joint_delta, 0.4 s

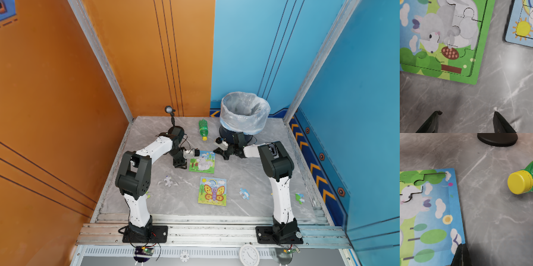R joints 17 131 75 9 -47 -38, 452 -39 18, 24 83 -51, 96 -27 1, 0. L joints -19 108 78 -53 16 65, 337 141 70, 2 -31 -95, -100 -9 1, 54. Camera -122 48 897, 64 1 -77, 1 -100 -1

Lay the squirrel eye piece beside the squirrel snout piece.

R500506494490513503500 L602346314580579510501
